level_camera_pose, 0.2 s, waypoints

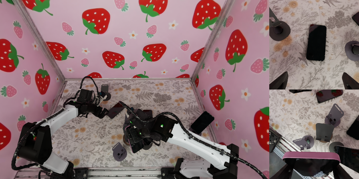R -9 675 275, -41 86 29, 81 20 55, 71. L -220 793 485, 41 81 42, 78 -8 -62, 95. Camera 917, -1 77 64, 100 1 0
R498669319459586529581520555071 L445698371541581542578492438095

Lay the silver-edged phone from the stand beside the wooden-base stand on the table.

R531669318466593516590527534030 L469686354561563548567492426095
